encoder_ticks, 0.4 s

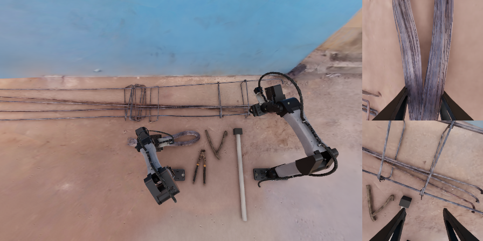R joints 16 99 89 -63 -1 -4, 370 -201 181, 27 10 -96, 35 -94 0, 69. L joints 30 77 36 -46 21 115, 203 356 43, 23 -29 -93, -97 -11 -21, 50. Camera 70 229 1076, 25 0 -97, -1 -100 0
2226,3179,3065,1331,2031,1997,69,2387,2926,2462,1525,2292,3352,50

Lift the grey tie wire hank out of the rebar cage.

2226,3179,3065,1331,2031,1997,70,2390,2936,2427,1539,2311,3357,11
